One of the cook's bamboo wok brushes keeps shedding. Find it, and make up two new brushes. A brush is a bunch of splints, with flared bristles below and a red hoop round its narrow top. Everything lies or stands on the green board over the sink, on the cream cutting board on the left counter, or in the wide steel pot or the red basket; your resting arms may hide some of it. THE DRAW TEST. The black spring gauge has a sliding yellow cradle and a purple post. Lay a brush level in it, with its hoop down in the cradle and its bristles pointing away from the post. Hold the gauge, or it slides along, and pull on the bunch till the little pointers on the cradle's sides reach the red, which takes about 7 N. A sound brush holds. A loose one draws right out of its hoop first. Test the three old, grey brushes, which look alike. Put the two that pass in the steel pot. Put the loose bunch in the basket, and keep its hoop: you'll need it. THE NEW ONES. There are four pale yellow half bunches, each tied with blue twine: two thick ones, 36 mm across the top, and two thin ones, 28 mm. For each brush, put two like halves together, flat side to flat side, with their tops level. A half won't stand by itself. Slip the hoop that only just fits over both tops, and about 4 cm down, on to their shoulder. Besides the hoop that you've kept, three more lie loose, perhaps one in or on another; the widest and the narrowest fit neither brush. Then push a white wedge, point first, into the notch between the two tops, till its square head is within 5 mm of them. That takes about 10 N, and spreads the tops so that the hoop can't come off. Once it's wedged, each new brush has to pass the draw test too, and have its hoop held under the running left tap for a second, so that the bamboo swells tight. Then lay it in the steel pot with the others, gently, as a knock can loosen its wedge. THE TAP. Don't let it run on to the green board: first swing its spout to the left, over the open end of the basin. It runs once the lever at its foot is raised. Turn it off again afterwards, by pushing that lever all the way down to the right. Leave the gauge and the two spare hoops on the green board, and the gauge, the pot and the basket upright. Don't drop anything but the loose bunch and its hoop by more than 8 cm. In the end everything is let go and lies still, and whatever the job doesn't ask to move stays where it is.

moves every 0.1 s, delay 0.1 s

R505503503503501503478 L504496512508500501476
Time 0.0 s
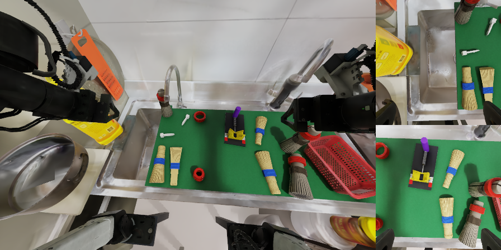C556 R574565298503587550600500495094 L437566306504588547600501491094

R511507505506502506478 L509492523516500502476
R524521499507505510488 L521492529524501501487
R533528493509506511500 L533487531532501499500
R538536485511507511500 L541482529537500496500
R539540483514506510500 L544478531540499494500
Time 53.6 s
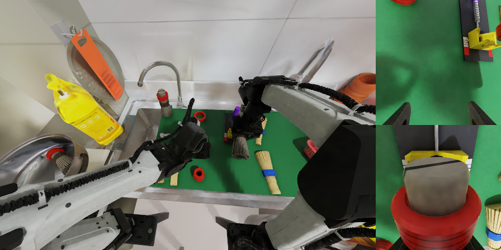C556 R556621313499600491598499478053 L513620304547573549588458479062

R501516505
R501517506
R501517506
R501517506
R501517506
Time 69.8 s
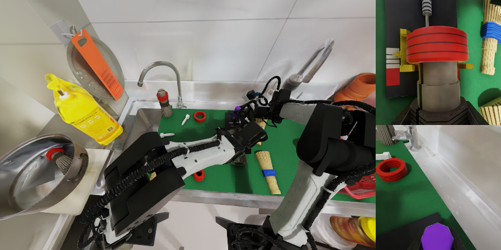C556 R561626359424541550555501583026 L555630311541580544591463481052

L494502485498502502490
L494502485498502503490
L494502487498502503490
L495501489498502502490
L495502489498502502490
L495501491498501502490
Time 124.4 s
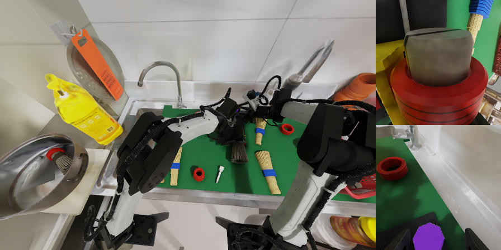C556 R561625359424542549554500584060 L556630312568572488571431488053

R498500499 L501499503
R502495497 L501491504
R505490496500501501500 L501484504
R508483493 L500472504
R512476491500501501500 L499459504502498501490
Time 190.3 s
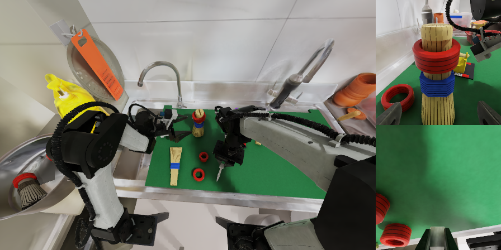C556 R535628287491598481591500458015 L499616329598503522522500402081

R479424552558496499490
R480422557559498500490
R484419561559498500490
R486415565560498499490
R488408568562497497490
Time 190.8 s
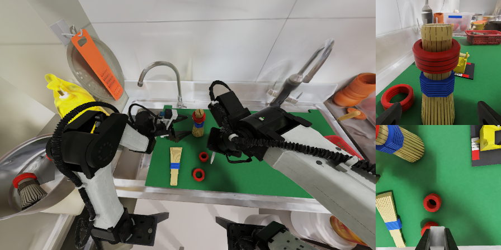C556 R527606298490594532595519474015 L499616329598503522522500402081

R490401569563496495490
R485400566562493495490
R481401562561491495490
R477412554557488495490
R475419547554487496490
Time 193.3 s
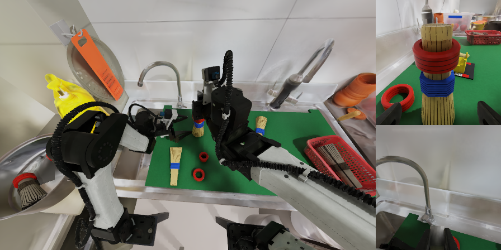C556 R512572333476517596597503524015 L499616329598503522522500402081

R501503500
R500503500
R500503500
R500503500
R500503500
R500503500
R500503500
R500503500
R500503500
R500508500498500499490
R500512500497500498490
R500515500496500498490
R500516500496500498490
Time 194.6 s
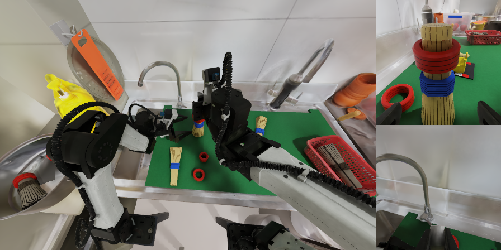C556 R512573333477518596597503523015 L499616329598503522522500402081

R499516501496500498490
R499516501496500498490
R499516502496500498490
R499518502496500498490
R499517502496500498490
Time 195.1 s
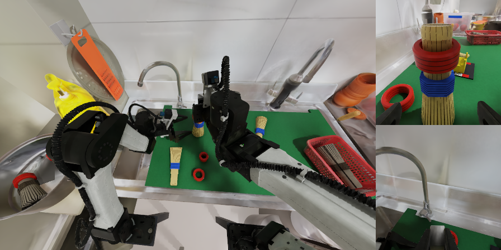C556 R513575333477521595597502523015 L499616329598503522522500402081

R498516503496500498490
R498513503497500499490
R498512503497500499490
R498512503497500499490
R498512503497500499490
R498511503
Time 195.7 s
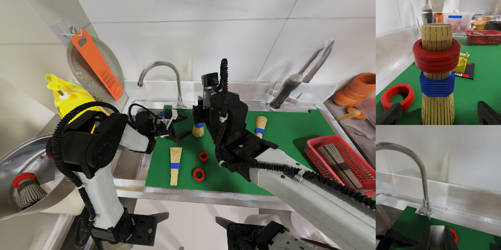C556 R513577333477522595597502523015 L499616329598503522522500402081

R499506502
R500502501
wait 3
R500502500
R499505501499500500490
R499508501498500499490
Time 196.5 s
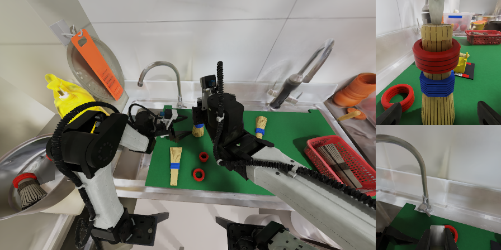C556 R512580333477524594597501523015 L499616329598503522522500402081

R499510502
R499508501
R500507500
R500508500
R500505500
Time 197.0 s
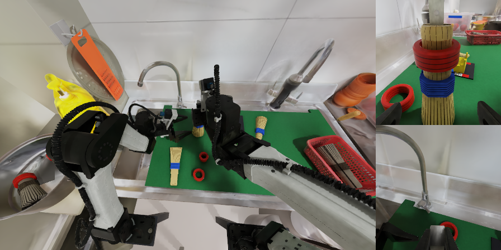C556 R512583333478527594597500523015 L499616329598503522522500402081

R499504501
R499502502
R499500502
R499501502
R499501502503500502490
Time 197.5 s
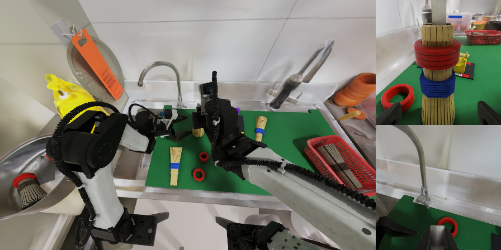C556 R512587333478529593597499523015 L499616329598503522522500402081

R499500502503500502490
R499503502
R499506501
R499506501
R499506501
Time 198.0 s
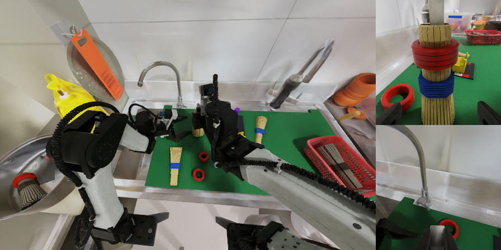C556 R512587333478527594597500523015 L499616329598503522522500402081

R500506500
R500506500
R500506500
R500506500
R500506500
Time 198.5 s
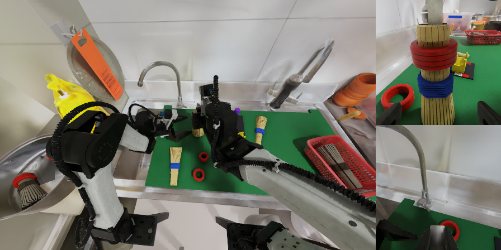C556 R512587334478525594597501523015 L499616329598503522522500402081

R500506499
R500505499
R500505499
R500505499
R500505499
R500505499
R500505499
R500505499
R500504499
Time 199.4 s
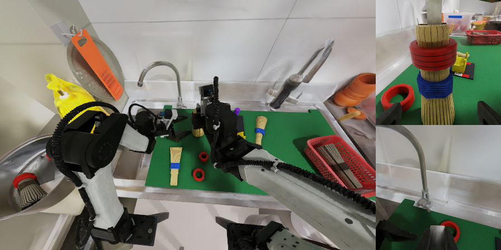C556 R512588334478525594597501523015 L499616329598503522522500402081

R501503499
R500502499
R500503499
R500502500
hold
hold
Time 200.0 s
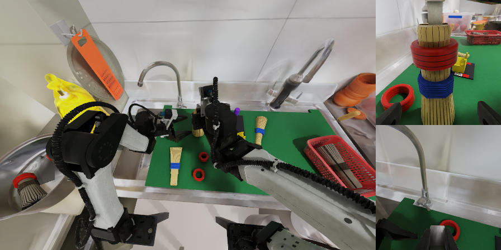C556 R512588334478525594597501523015 L499616329598503522522500402081

hold
hold
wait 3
R500503499
R501508498502500501490
R501512498
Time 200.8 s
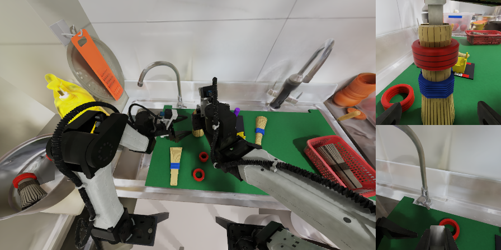C556 R512590333478527594597501523015 L499616329598503522522500402081

R501512500
R500512500501500500490
R500516498499500499490
R501524496495500497490
R503533494492500495490
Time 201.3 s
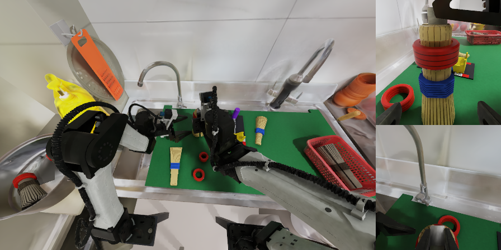C556 R513594333478525594597501522015 L499616329598503522522500402081

R505540492489499493490
R505545490487499492490
R505545490486499492490
R504545489486499492490
R504545490486499492490
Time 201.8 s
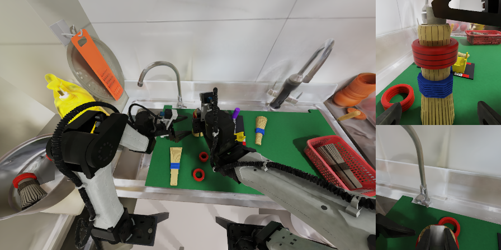C556 R513593333478524595598501522015 L499616329598503522522500402081

R504544489486499492490
R503533493490499494490
R502522495493499496490
R500510498497499498490
R499498500500499500490
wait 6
R499499499500500499540
R500497499500500499540
R499493500501500500540
R499484501503500502521
R497473503506500503515
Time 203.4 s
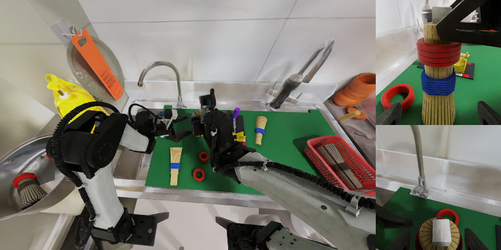C556 R513598332480531593598499522063 L499616329598503522522500402081

R497465504508500505506
R495449504510499506500
R494433503512499508500
R494414497513497509500
R495403491513494509500
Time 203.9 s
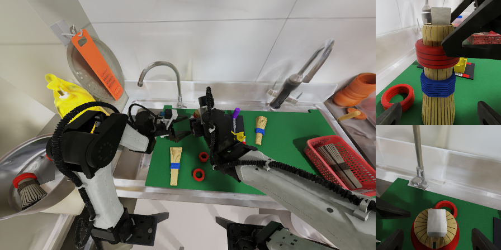C556 R514599331481537591597497522074 L499616329598503522522500402081

R511424485510489506500
R525452480507483501500
R536486481504480496500
R534507480502477493500
R526518486502472493500
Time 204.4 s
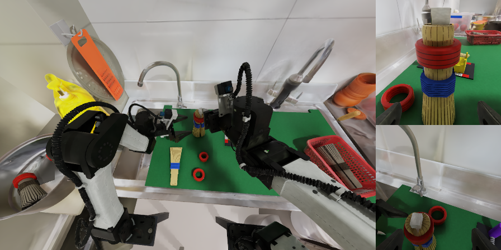C556 R526586327472537588595498531074 L499616329598503522522500402081

R522518493504470494500
R524514504507468496500
R525518512508467497500
R528514522509466500500
R528499532512465501500
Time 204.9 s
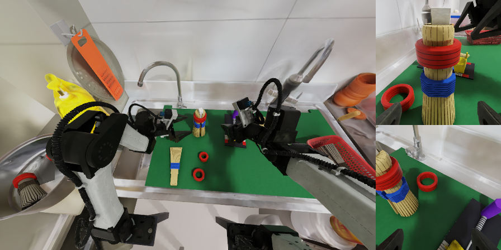C556 R544608326454552572585501553074 L499616329598503522522500402081

R526481546516466503500
R524477551516467504500
R519483544512471506500
R516491535508474508500
R513499524507480508500
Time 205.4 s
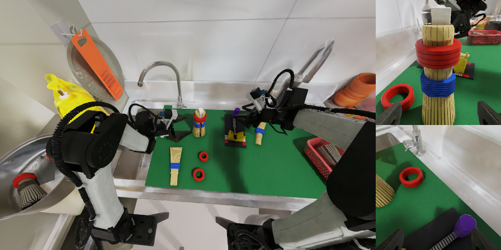C556 R558612344434548557567504574074 L499616329598503522522500402081

R512503520507484507500
R506509513507489504500
R502512512508493502500
R499503508509495501500
R499493508510496501500
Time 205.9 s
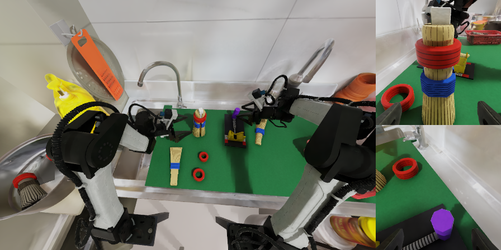C556 R563622352423546545555509583074 L499616329598503522522500402081

R499487508511497501500
R499485509511497502500
R499486508510497502500
R499486508510497502500
R500488508509498501500
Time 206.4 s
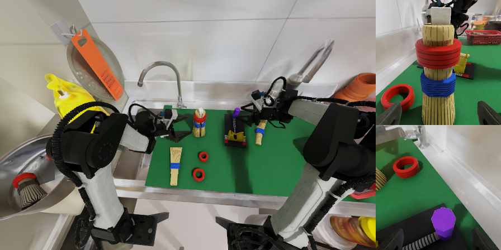C556 R563622352422544545553509584074 L499616329598503522522500402081

R501490507507498500500
R501493505505499500500
R501495504
R501499502
hold
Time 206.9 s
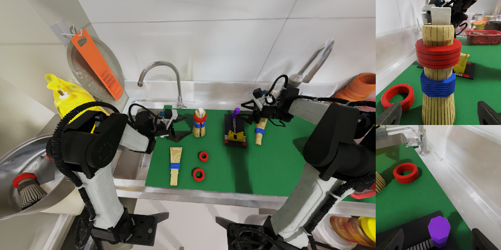C556 R563619354421540546552503586074 L499616329598503522522500402081

hold
hold
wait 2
R499504501499501499486 L506500501500502500491
R498507503499501499486 L512500503500503500491
R497510504499501498492 L518500505500504499495
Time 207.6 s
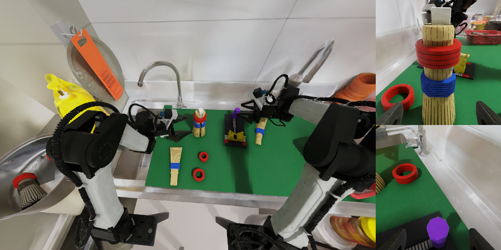C556 R563619354421540547552502586064 L499616330598503522522500402076

R495514504 L521502506499504499500
R495516504497501499500 L524503503498504499500
R493516503497501499500 L523501502498503499500
R492514501496501499500 L516500503
R491512501496501499500 L514499504
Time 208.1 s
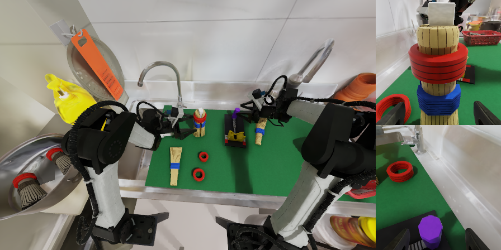C556 R564621356422539548552500585060 L506617331599502516516501401073

R491513499496500499500 L512500504
R490514499496500499500 L513500503
R491515498495500499500 L513501503
R490514498496500499500 L513501503
R490514498496501499500 L513501504
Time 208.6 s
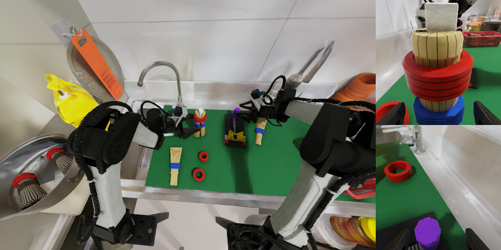C556 R563622357421539548552499585060 L509616332599501516516501401073

R491514498496501499500 L512501503
R491514497495501499500 L509502503
R492512497495501499500 L506503502
R492512496495500499500 L505503502497499501500
R492513496495500499500 L505503501
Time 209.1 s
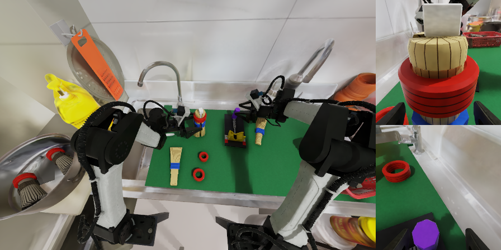C556 R562623358422539549552498585060 L512616333599501516516502401073

R492512495495500499500 L505502501
R493511495495500499500 L504502501
R496508497496501500500 L502501501
R499504498
R500502499
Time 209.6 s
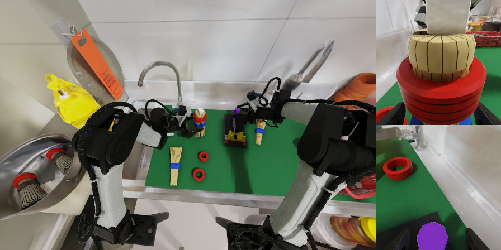C556 R560626357422541547552501585060 L513617333599502517517500401073

hold
R501497501
R501498501
R500498501
R501498501
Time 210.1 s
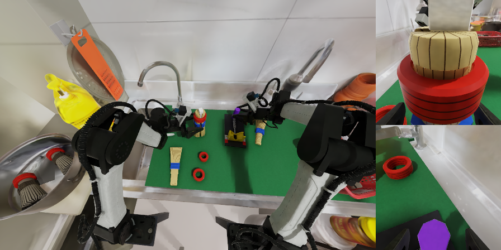C556 R560627357422542547553503585060 L513617333598503517517499401073

R500498500
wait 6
R500498500
R500498500
R500498500
R500498500
R499497500501499500460 L501498499501501499460
R498496500501499500460 L503497498501501499460
R498496500501499500460 L503497498501501499460
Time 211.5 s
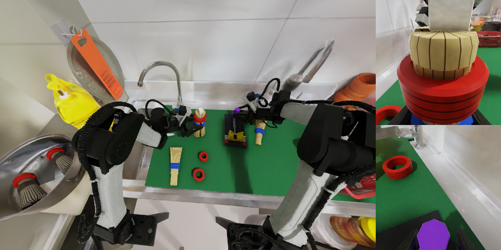C556 R560627357422542547553502585034 L513617333599503517517499401051

R498496500501499500475 L502497499501501499460
R498497500501499500475 L501498500501500499460
R498497500501499500475 L500498500501500499460
R498496500 L500497500
R498497500 L500497500
R499497500 L500498501
R498497500 L500498500
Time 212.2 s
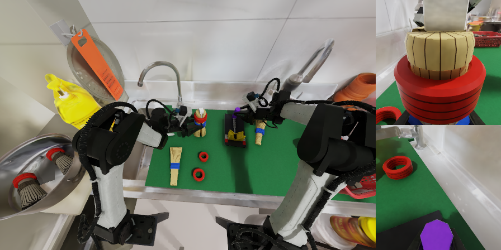C556 R560627357422542547553503585026 L513617332599503516516499401047

R499496500 L500498500
R499497500 L500498500
R499497500
R499497500
R499497500
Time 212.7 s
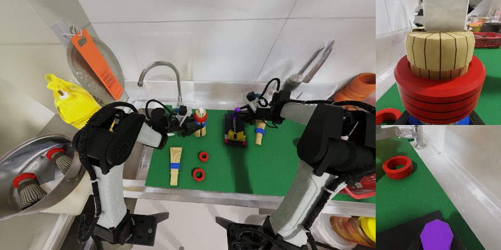C556 R560627357422542547553502585026 L513616332599502516516500401047

R499497500
R499497501
R499497501
R500497501
R500497501
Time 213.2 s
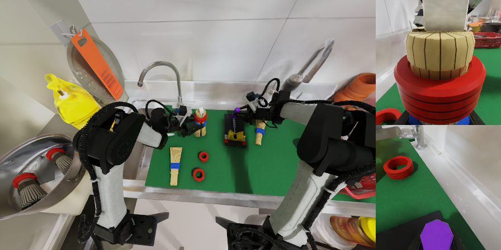C556 R560627357422541547552502585026 L513616332599502516516500401047

R500497501
R501497501
R501497501
R501497501
R501497501
R501497501
R501497501
R501498501 L500489501
R501498501 L500477502
R501498501 L506465501493499501490
R501498501 L512452500487498502490
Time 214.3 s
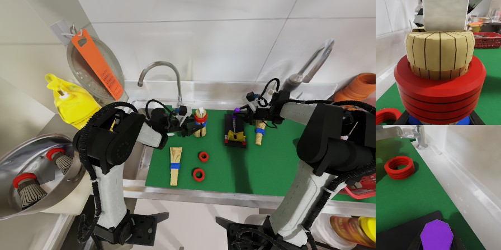C556 R560627356422542546552502585026 L513616333599502516516499401047

R501498501 L524453493475498503490
L532465486463498506490
L536487479452497510490
L534503476445496513490
L531510476444494516490
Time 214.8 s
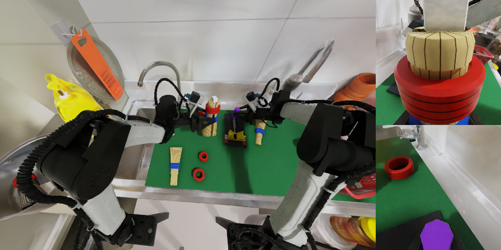C556 R560626357422541547552502586026 L524602329599509513515476404047

L529510477444492518490
L530508477446491519490
L530506476448491520490
L533507475449491520490
L535513475447491521490
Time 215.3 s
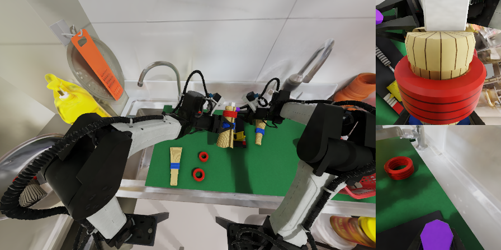C556 R560626357422541547552502586026 L542606319594535503530425441047

L531527477450491521490
L525536476453491521490
L510542482466493517490
L500540488478495511490
L494526494488497506490
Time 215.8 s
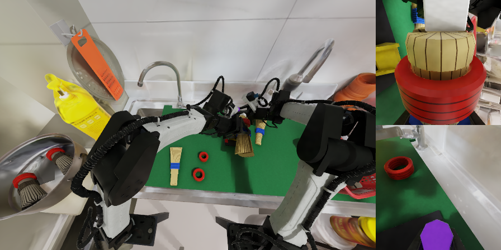C556 R560626357422541547552502586026 L556614313586550489549414484047

L494513496493498503490
L494507497496499502490
L494506497496499502490
L494506497497500502490
L494506496497500502490
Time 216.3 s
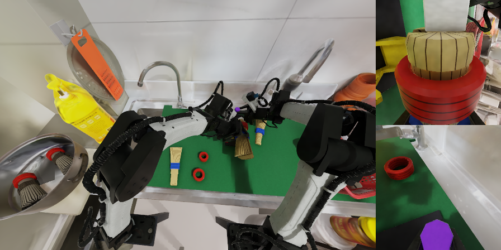C556 R560626357422541547552502585026 L556617312584552488551415490047

L494506496497500502490
L496505495497501501490
L497501497
L499499497
L499499498
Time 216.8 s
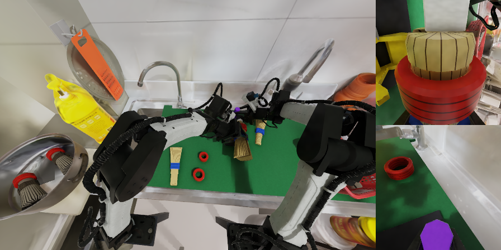C556 R560626357422541547552502585026 L555619311584553487552415491047

L499499498
L499498498
L500498499
hold
hold
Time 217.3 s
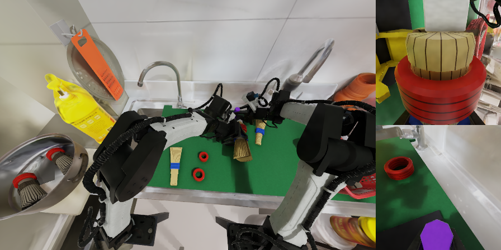C556 R560626357422541547552502585026 L555619311583553486553415492047

hold
hold
hold
L500499501
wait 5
L501501503
L501503505500501500490
L501504505
L502507505
L503508504501502500490
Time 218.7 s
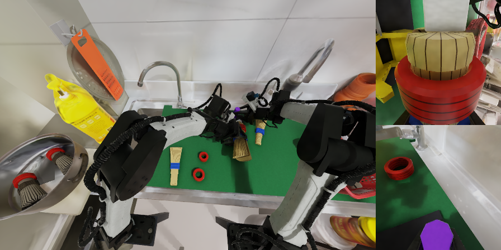C556 R560626357422541547552502585026 L554620311584553485553415493047

L504506503
L504506503
L504505503
L505505503
L504507503
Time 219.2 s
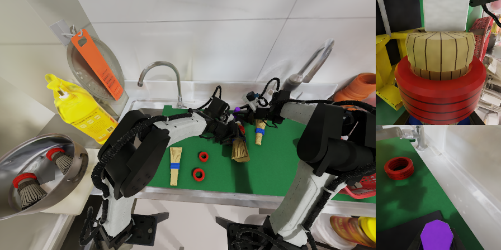C556 R560626357422541547552502585026 L554622311583554484553416493047

L505508503
L505508503502501498490
L505509503502501498490
L504510503503501498490
L504509502503501498490
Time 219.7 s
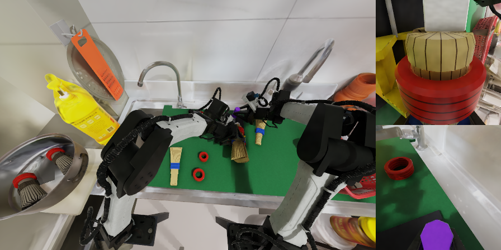C556 R560626357422541547552502585026 L554625311582554484554416494047

L504511502503501498490
L503513501502501498490
L503514500
L502513500
L502510500
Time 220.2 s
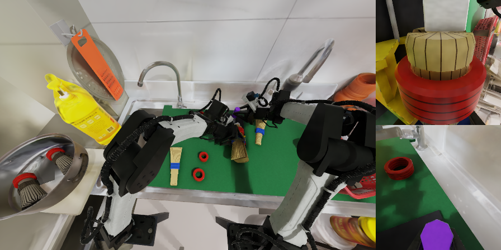C556 R560626357422541547552502585026 L555626312583554484553416493047

L502509500
L502509500
L502509500
L501508500
L501505499
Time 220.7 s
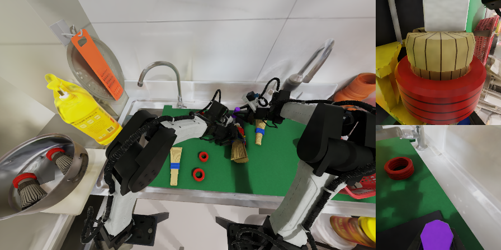C556 R560626357422541547552502585026 L555628312583553484553415492047

hold
hold
hold
L499500491
L498499483
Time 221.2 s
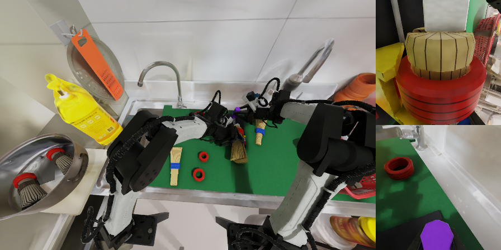C556 R560626357422541547552502585026 L555629312584553484552415492047

L496500473496502501490
L493500466492503504490
L492501458489504506490
L491502451486505507490
L492503455486505507490
